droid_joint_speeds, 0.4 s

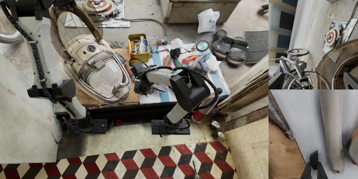R joints 37 89 45 -40 -1 47, 202 -71 16, 6 7 -100, -17 -98 -8, 11. L joints 6 93 139 -64 11 74, 391 237 530, 95 -9 -30, -32 -31 -90, 94. Camera -196 -11 842, 46 -2 -89, 1 -100 2

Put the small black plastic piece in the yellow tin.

[0.02, -0.07, 0.08, -0.15, 0.03, 0.02, 0.93, -0.02, -0.16, -0.25, 0.05, 0.02, -0.07, 0.00]
